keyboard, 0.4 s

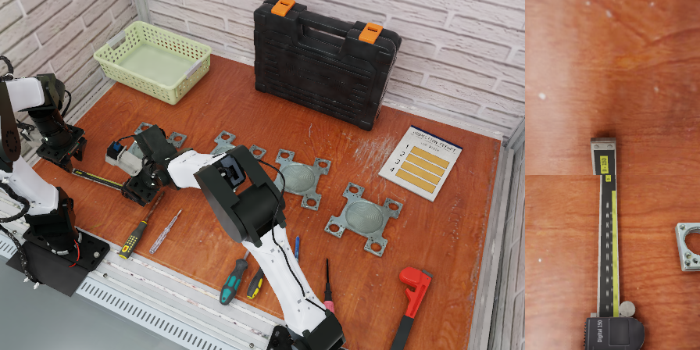R -317 850 606, -68 69 25, 36 2 93, 60. L -477 846 669, 0 100 0, 37 0 93, 39. Camera 882, 0 80 60, 100 0 0

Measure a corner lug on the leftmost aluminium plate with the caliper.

R> f12 L> f9 s1 x1
